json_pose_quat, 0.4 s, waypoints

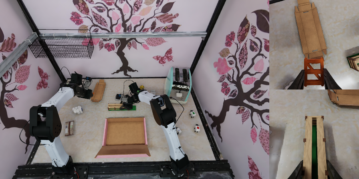R 427 29 30, 2 74 -67, 100 -1 2, 39. L 474 253 120, 50 -17 -85, -31 -95 0, 34. Camera -143 -54 879, 65 -2 -76, -3 -100 0
{"right": {"position": [0.427, 0.029, 0.030], "rotation": [0.277, -0.647, -0.647, -0.293], "gripper": 0.039}, "left": {"position": [0.474, 0.253, 0.120], "rotation": [0.045, 0.949, -0.151, 0.272], "gripper": 0.034}}

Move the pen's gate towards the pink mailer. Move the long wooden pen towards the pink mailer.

{"right": {"position": [0.425, 0.028, 0.030], "rotation": [0.280, -0.652, -0.645, -0.285], "gripper": 0.020}, "left": {"position": [0.475, 0.254, 0.118], "rotation": [0.045, 0.950, -0.149, 0.269], "gripper": 0.022}}
